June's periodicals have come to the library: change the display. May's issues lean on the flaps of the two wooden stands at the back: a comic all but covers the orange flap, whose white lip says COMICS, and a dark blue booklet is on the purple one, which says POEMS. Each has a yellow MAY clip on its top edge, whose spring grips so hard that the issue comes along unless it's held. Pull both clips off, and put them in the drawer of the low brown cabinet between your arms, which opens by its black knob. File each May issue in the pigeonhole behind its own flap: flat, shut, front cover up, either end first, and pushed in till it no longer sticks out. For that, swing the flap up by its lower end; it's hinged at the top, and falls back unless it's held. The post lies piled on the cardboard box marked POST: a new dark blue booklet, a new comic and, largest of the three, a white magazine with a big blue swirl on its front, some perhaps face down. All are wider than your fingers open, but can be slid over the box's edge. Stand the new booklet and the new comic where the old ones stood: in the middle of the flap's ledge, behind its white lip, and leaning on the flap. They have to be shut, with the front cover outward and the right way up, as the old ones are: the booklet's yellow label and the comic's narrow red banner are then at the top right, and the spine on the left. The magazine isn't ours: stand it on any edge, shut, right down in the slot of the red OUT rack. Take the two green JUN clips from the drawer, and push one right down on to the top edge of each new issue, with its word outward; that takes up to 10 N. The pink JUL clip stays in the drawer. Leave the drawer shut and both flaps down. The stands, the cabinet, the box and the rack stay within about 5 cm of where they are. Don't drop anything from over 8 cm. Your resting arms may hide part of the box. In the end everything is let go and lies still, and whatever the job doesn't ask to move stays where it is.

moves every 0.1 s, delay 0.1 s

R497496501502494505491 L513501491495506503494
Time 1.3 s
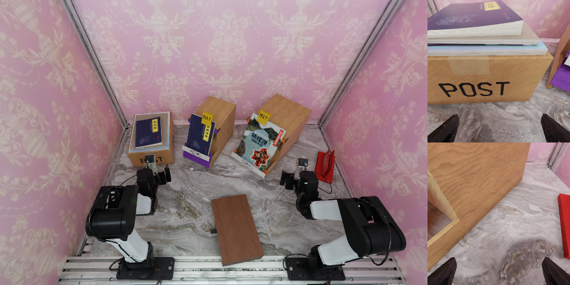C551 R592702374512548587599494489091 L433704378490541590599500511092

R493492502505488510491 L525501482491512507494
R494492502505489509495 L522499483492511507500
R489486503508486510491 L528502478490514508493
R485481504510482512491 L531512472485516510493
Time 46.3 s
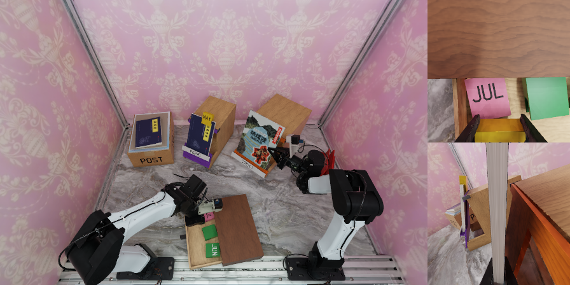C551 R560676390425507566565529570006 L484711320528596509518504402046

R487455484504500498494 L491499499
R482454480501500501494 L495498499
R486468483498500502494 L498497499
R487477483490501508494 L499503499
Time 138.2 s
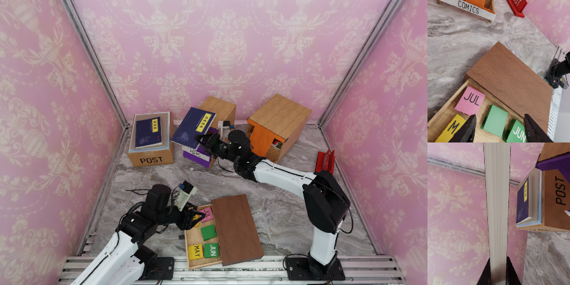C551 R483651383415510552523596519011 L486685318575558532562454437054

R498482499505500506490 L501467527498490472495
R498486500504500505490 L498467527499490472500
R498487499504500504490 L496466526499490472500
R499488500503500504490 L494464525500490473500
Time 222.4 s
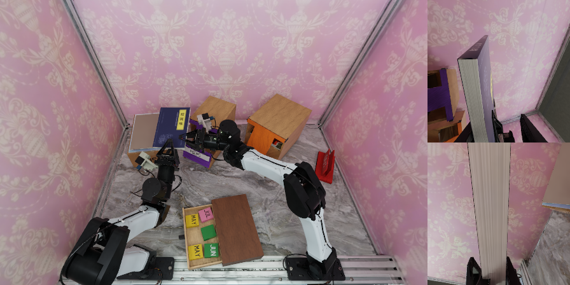C551 R466648379401502513506595529011 L460646365515470594495405470046

R503498506502503501490 L495524502490496502500
R507497521509508501490 L496523504491496502500
R511495535515513500490 L496524504490496502500
R515497541522517499490 L488532511483495503510
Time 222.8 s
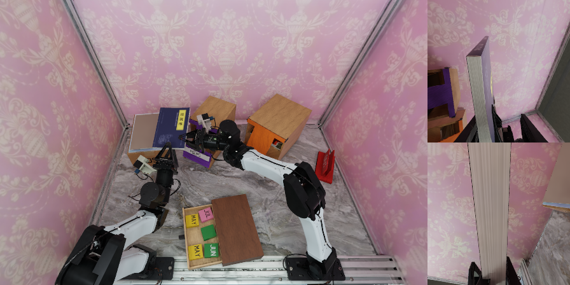C551 R465649380401501513506595532011 L460646365515471595495404471047

R519499546526520498490 L481538517476494503510
R523502540528520497490 L477541524470494503514
R520499527531517497490 L476549531464494504509
R516496510533513497490 L478562535458495504512
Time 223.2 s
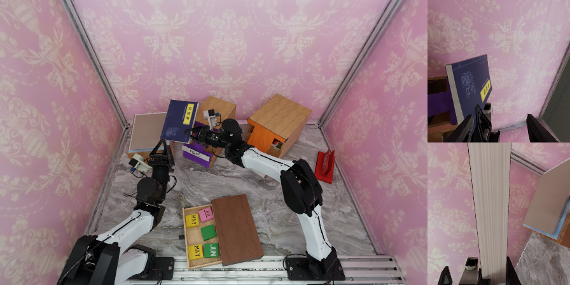C551 R472654394406504533519587546011 L454644369510479597495402479064

R514494503534511496490 L478571534454496504508
R516492499535510496490 L477573531453496504512
R512481497529507499490 L485570520460497503508
R513477495530507499490 L484570515460497503500
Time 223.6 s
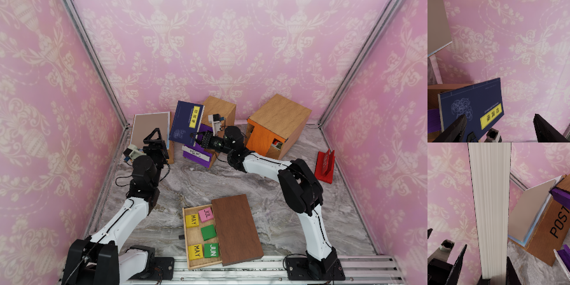C551 R476663395409506542533573560011 L447648380506504600496400504079

R516474494532506498490 L481569514459497502508
R520478494534507496490 L474564518457495502508
R522477494535506495490 L472561516456495502508
R524472496537505495490 L473565511455495501505
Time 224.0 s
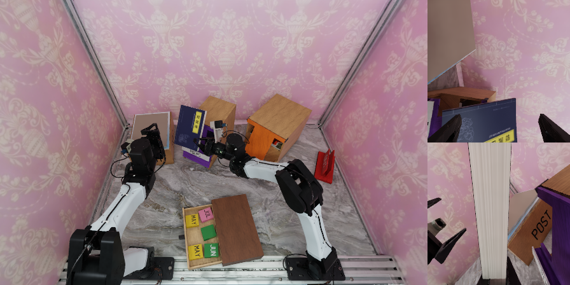C551 R480670394412507547542557571011 L442653389504527596496404527088

R525473506537504495490 L473569506453495501500
R524475514534503495490 L474570501454496501500
R517474512528501498490 L481564493461497501500
R508487507519499500490 L481562488462497502500
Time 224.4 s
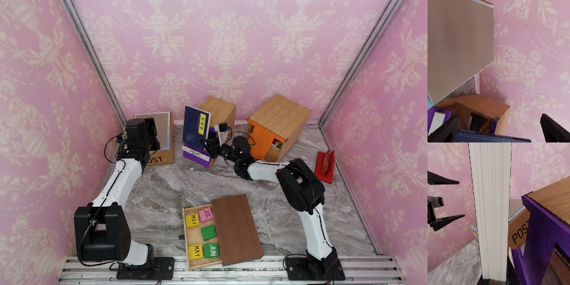C551 R488669398415502553550534580011 L434659398502550587493414550090

R500497502512497502490 L482558486463497502500
R497500500508496503490 L480553489465497502500
R496491498508496504490 L484550484470498503500
R497483498508497506490 L486550480471498502500
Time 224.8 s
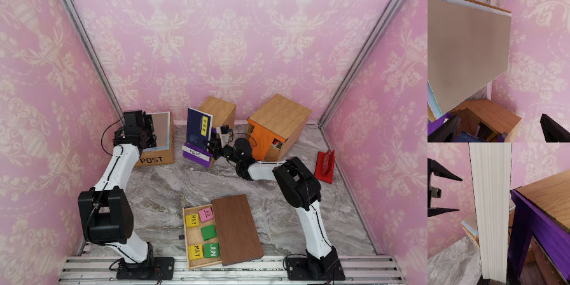C551 R488678400415505552551532580011 L430663402500563577492423563090

R498477498509497507490 L488547479472499502500
R499478499509497507490 L487544482473498502500
R499481499507497507490 L487543481474498502500
R499483499506497507490 L488543479474498502500
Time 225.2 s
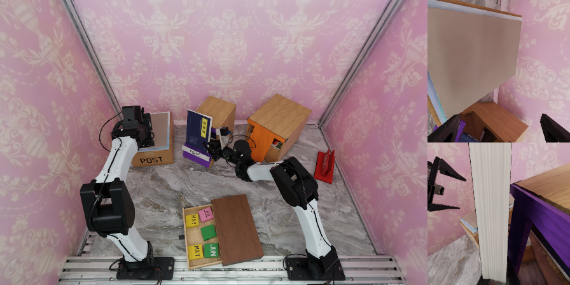C551 R488679400415503552550531581011 L428665403501570571491429570090

R500484499505498507490 L488543479474498502500
R500483498505498507490 L488542479474498502500
R500480498506498506490 L490541477476499502500
R500478498507498506490 L492539475478499502500
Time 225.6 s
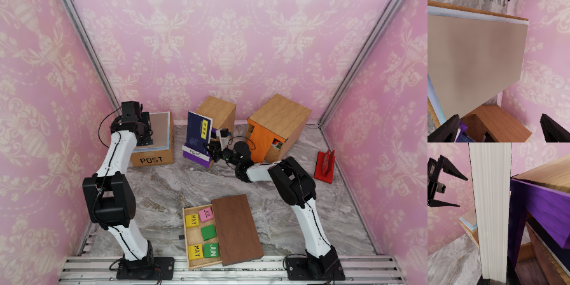C551 R488681400415502552550533580011 L426667405500575566490434574090

R500478498507498506490 L494538473480499502500
R500478498506498505490 L495536475481499502500
R500479498506498505490 L495535476482499503500
R500479498506498505490 L495534476482499503500
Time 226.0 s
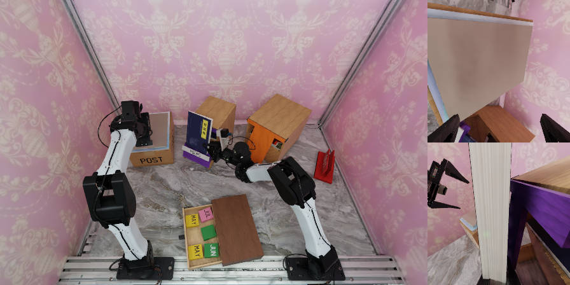C551 R488681400415502552550533580011 L426668404500576565490436576090

R500479498506498505490 L495534477482499503500
R500479498506498505490 L495534477482499502500
R500479498506498505490 L495534477482499502500
R500479498506498505490 L495534477483499503500
R500480498505498504490 L495534477483499503500
R499484498504498503490 L495534477483499503500
R499488499503499502490 L495534477483499503500
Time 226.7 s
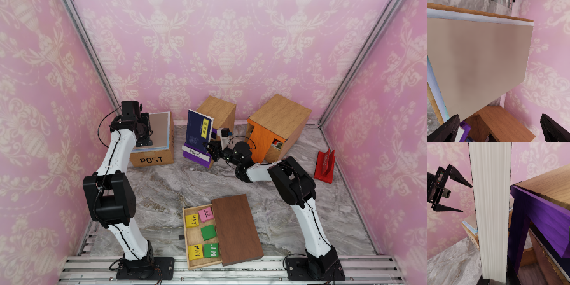C551 R488678400414498551548532582011 L426668404501576564490436576090

R500490499 L495534477483499503500
R500491500 L495534477483499502500
R500492500 L495533478483499502500
R500492500 L496530480485499502500
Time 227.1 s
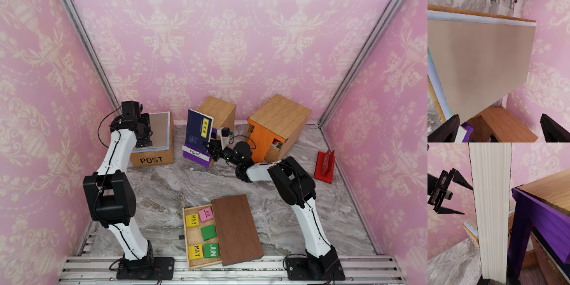C551 R488678400414497551547531582010 L425670403500579562491438578090

R500492500 L496525481486499501500
R500492500 L496522482488498501500
R500492500 L496521482488498501500
R500493500 L496520483489498501500
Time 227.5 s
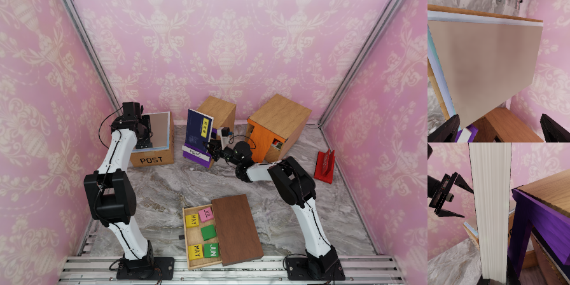C551 R488677400414497551547531583010 L425671403500580560492440579090

R500494499 L496520483489498501500
R500494499 L496520483489498501500
R500495499 L496520483489499501500
R500495499 L496520483489499501500
R500495499 L497519484489499501500
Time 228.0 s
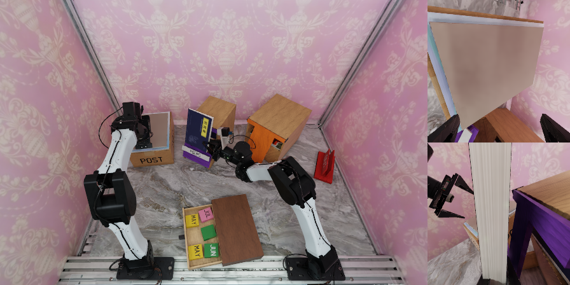C551 R488677400414496551547531583010 L425672402499580560492441580090

R500495499 L497518485490499500500
R500495499 L498518485490499500500
R500495499 L498516486491499500500
R500495499 L498516486491499500500
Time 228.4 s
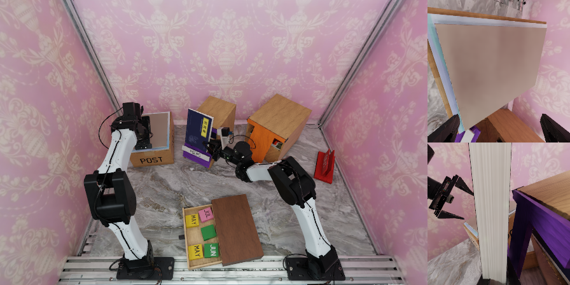C551 R488677400414496551547531583010 L425673402499581558492442581090

R500496499 L498516487491499500500
R501500500 L498516487491499500500
R501505501500499500490 L498516487491499500500
R501512502 L498515487492499500500
R501519502 L498514487492499500500
R501520502 L498513488492499501500
R500527502 L498512489493499501500
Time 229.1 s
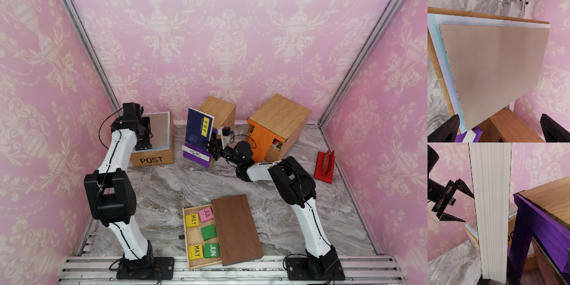C551 R488676400414493550546529584010 L425673401499582557491443582090

R499532502496500498490 L498512489493499500500
R499533502496500498490 L499511490494499500500
R500531502496500498490 L499511490494499500500
R500529501495500499490 L499511490494499500500
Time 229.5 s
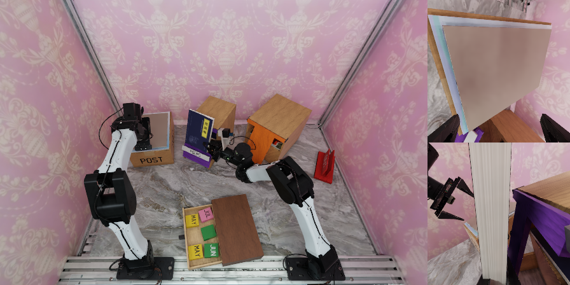C551 R488679400413494550546530584010 L425674401499582557491443582090

R500528501493500500490 L499510490494499500500
R500529501492500501490 L499511490494499500500
R499531500491500501490 L499510491495500500500
R499530500492500500490 L499509492495500500500
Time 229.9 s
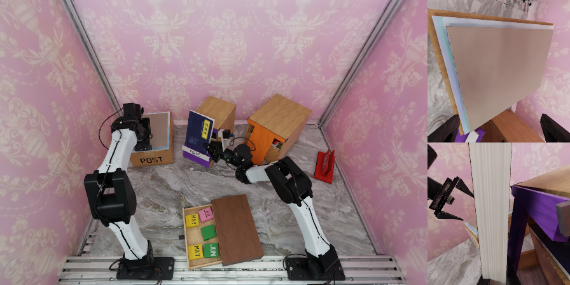C551 R488681400413493549545534583010 L425674400499583556491444583090

R499527500493500499490 L499508493495500500500
R499524500495500498490 L499507493496500500500
R499523500496500498490 L499507494496500500500
R499523500496500498490 L499506494496500500500
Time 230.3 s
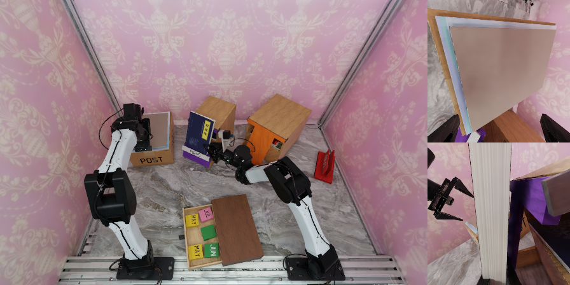C551 R488682400413493549544536582010 L425675400499584555491445583090

R499523500496500498490 L499506494496500500500
R499523500496500498490 L499506494496500500500
R499523500496500497490 L499506495497500500500
R499524500496500497490 L499506495497500500500
R499524500496500497490 L500505495
R499524500496500497490 L500505496
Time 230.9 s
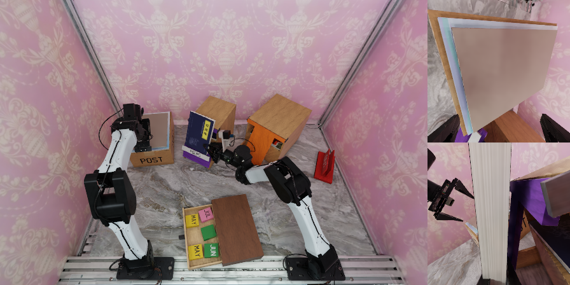C551 R488682400413493549544536582010 L424675399499584554491446584090

R499524500496500497490 L500505496
R499524500496500497490 L500505496
R499521500496500498490 L500505496
R499515500497500498490 L500505496
R500508500 L500505496
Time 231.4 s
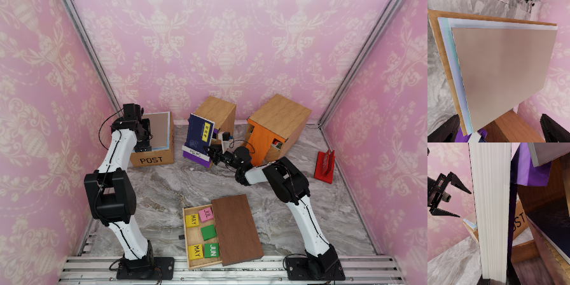C551 R488686400413495550544537581010 L424675399499584554491446584090

R500508500 L500505496
R500508500 L500505496
R500508499 L500504497
R500508500 L500503498
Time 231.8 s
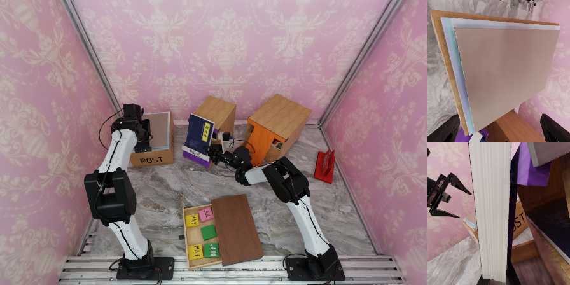C551 R488686400413495550544537581010 L425676399499585553491447584090

R500508500 L500502498
R500508500 L500502498
R499507499 L500502499
R499508499 L500502499
R500508500 L500502499
R500503500498500499509 L499512499499499501500
R500499500 L499522499
R500500500498500499523 L499529500
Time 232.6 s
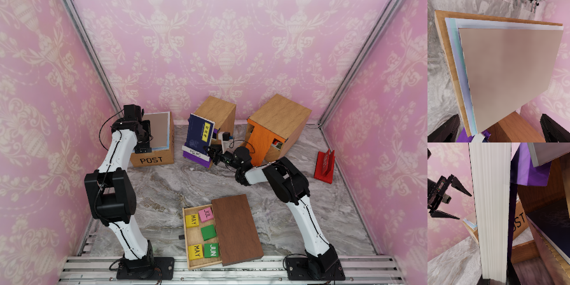C551 R488686400413495550544537581011 L424680397498586551491449586090

R500500500498500499522 L499528504
R511500493498500499512 L500525508504500501500
R523500486 L500523510505500501500
R534500479 L500512511506500501500
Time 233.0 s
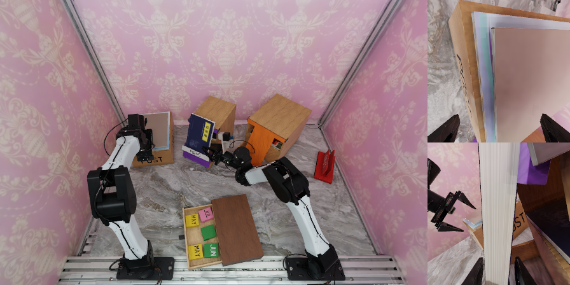C551 R490688398413497550545538581032 L424691396498588548491452587090

R539492478 L500502511506500501500
R527483485 L500498511506500501500
R513482490503499502500 L500501509505500501500
R503486494 L501507506503500501500
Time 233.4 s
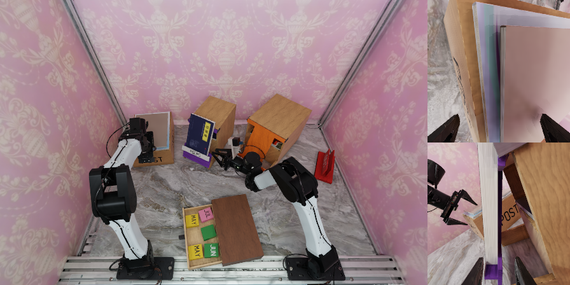C551 R500688395414497551546538580032 L424694397498586550491450586090

R501492494 L501510505
R501494494 L501507505
R501495495 L501506503
R501495495 L502514494496500499500
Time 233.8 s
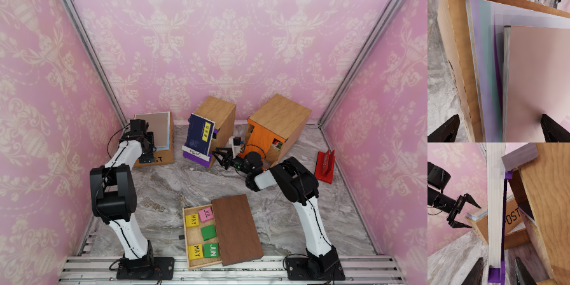C551 R500687394414496551546537581032 L424695398497585553491447585090

R501495495 L503523485490500499500
R501495495 L505531477486500498500
R501495495 L505540470482500497500
R501496496 L507541457480500497500
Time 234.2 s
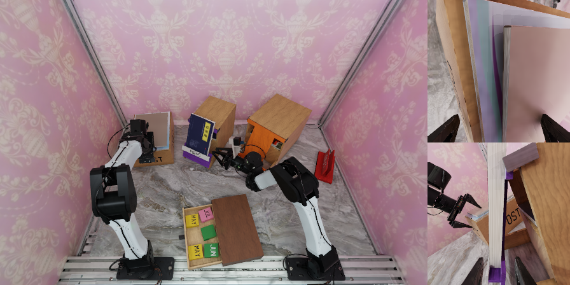C551 R500686394414496550545537581032 L424695398497585553491447585091

R500498497 L508541446479500497500
R500503499 L509541437479500497500
R500506499 L509540439477500497500
R500506500 L509540438476500497500
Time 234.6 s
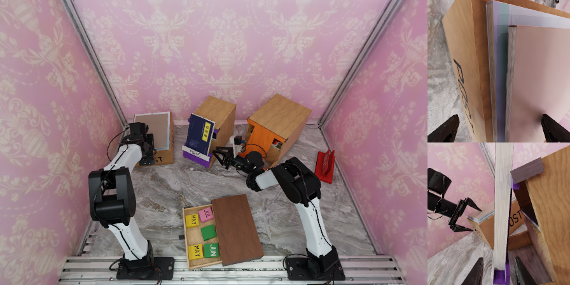C551 R500684393414495550545537581032 L424695394497584554492446583092

R500506500 L509539439477500497500
R500505500 L509539435477500497500
R500505500 L509539436476500497500
R500505500 L508539444476500497500
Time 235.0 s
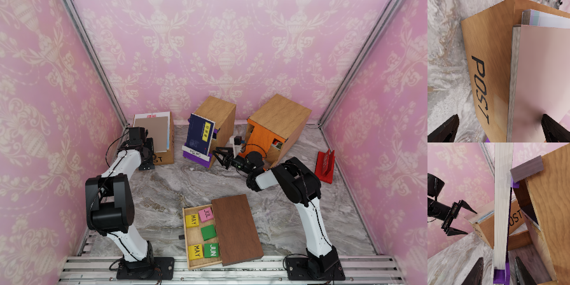C551 R500684393414495550545537581032 L425695388497584554492446583092

R500505500 L508539447476500496500
R500505500 L508539447477500496500
R500504500 L508539444477500496500
R500504500 L508539444476500496500
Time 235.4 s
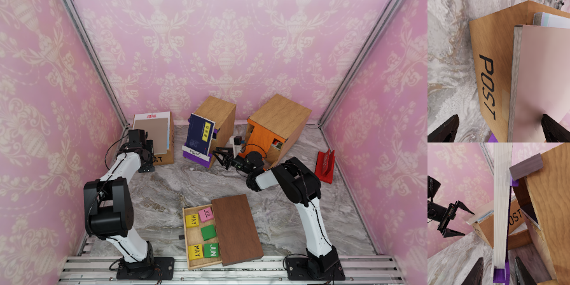C551 R500685393414496550545538581032 L425695386497584555492445583092

R500502500 L508539445476500496500
L508538446476500496500
L508538447476500496500
L508538450477500496500
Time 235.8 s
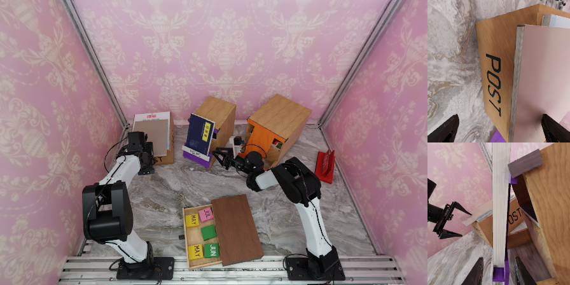C551 R500685393413496550545538581032 L426695384497584554492446584092

L507538452477500496500
L507538453477500496500
L507538454477500496500
L507538454477500496500
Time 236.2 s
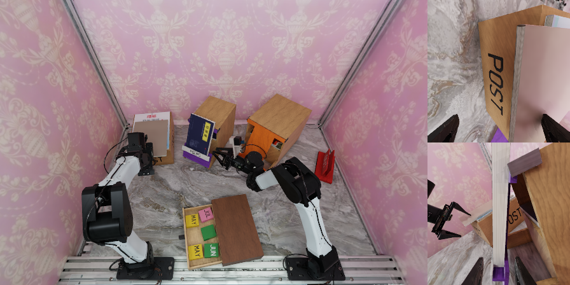C551 R500685393413497550545538581032 L426695383497584554492446584092

L507538454477500496500
L507538454477500496500
L506521465482500497500
L504503477487501498500
L503485488493501499500
L501469501499501500500
L500471505
L500475507504501500500
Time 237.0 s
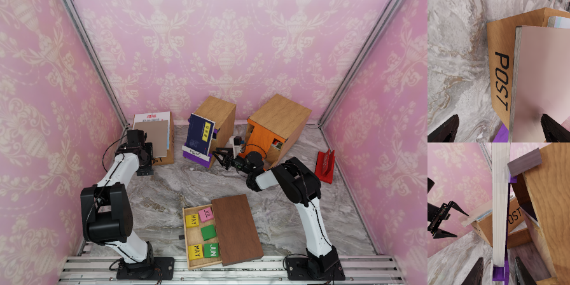C551 R500685393413497550545538581032 L426691382498587549492450587092

L500485504511501500500
L501489502518501501500
L501487504526501502500
L501478512532501502500
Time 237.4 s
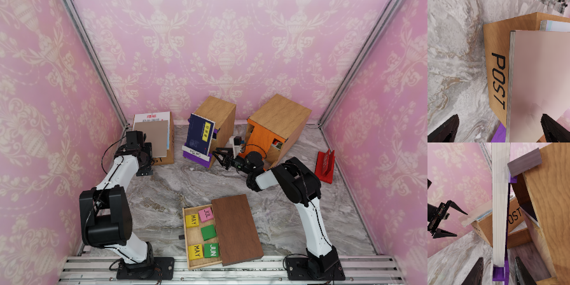C551 R500685393413497550545538581032 L426694379497584554492446584092

L500469521537501503500
L500465524539501503500
L500465524540502503489
L500465524541502503489
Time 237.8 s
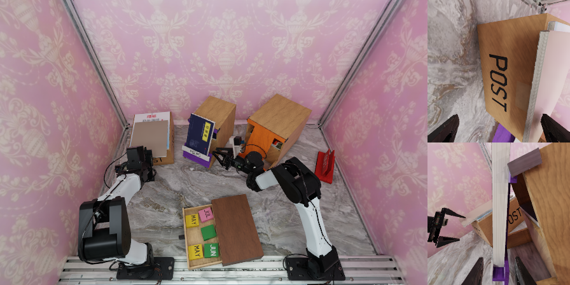C551 R500685393413497550545538581032 L426696379494569573495427568087

L501463524542502503491
L501464522542502503500
L502464520534502502500
L502462516526502501500
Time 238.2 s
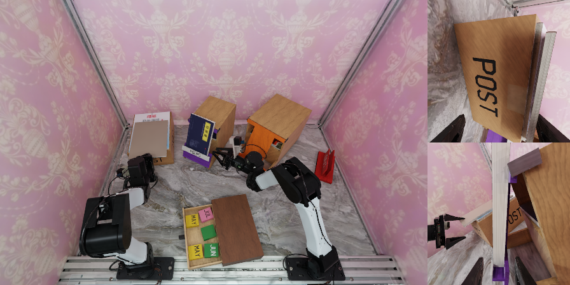C551 R500685393413497550545538581032 L425697382492546588498411546078

L502461513519502500500
L502467510514502499500
L503475507510502499500
L503479506509502499500
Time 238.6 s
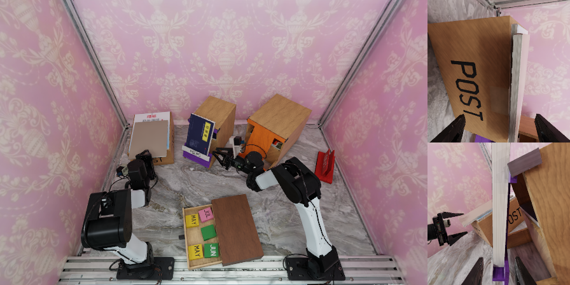C551 R500685393413497550545538581032 L425693384492538592499407538078

L503479506508502499500
L503480505508502499500
L504481505508502499500
L504481505508502499500
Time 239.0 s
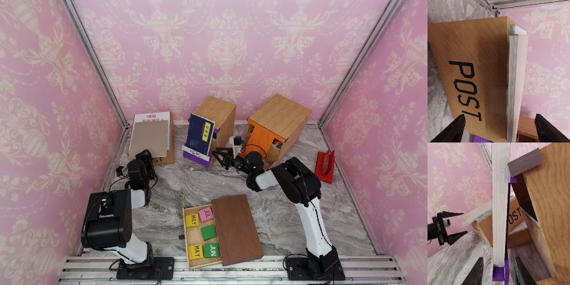C551 R500685393413497550545538581032 L425692384492537592499407537078

L503481505508502499500
L503482505507502498500
L504483504507502498500
L504483504507502498500
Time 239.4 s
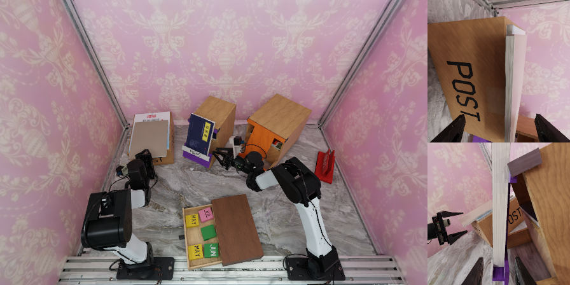C551 R500685393413497550545538581032 L425692384492536593499407536078

L504483504507502499500
L504483504507502499500
L504483504507502499500
L504483505507502499500
L504483504507502499500
L504484504506502498500
L503486503505502498500
L503486503505501499500
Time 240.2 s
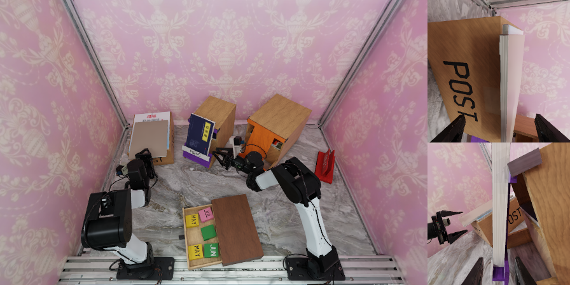C551 R500685393413497550545538581032 L425691385492535593499406535078

L503486503505501499500
L503486503505501499500
L503486503505501499500
L503486503505502499500
L503486503505502499500
L503486503505501499500
L503486503505501499500
L503486503505501499500
L503488506511501499476
L503489510516501500475
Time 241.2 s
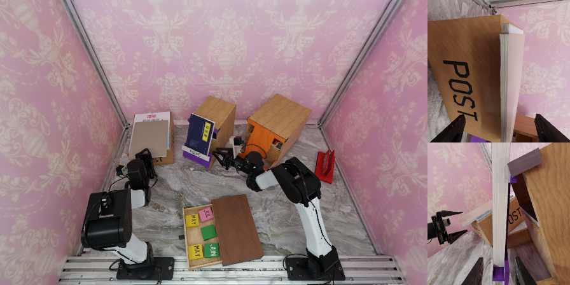C551 R500685393413497550545538581032 L425690385492534594499406534067

L503492512520501501479
L503490512523502501491
L502478510522501501500
L502479505516501500500
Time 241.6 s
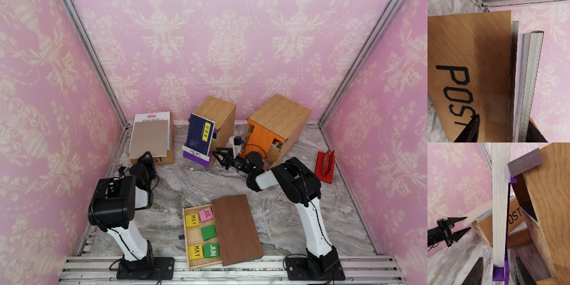C551 R500685393413497550545538581032 L424694388492521597500402521046

L504479502511501500500
L503481502508501499500
L503487501506501499460
L502490501505501499460
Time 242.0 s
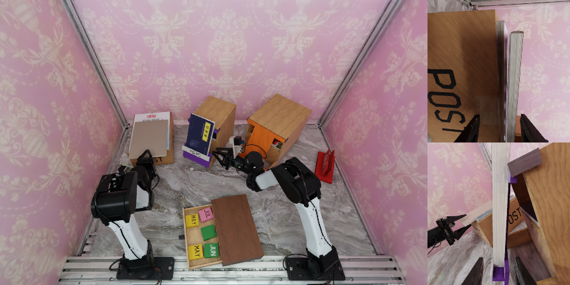C551 R500685393413497550545538581032 L424691388492516598501401516025

L503490501504501499476
L503502500499501499493
L503502500499501499494
L503502500499501500494
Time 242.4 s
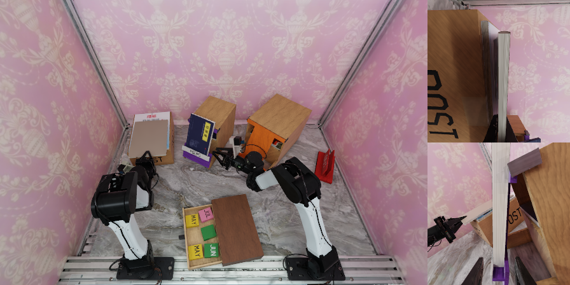C551 R500685393413497550545538581032 L424688389492510599500401510007

L503503500
L503502500
L503488499502501501494
L503473499505502501494
L503459499507501501494
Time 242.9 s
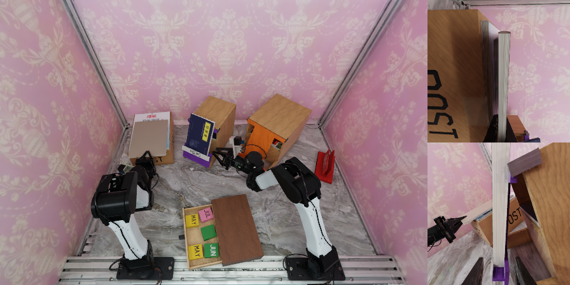C551 R500685393413497550545538581032 L424687389492510599500400510007

L503449499510502501494
L504454500511502502494
L503459502511502502494
L503467503510502501494
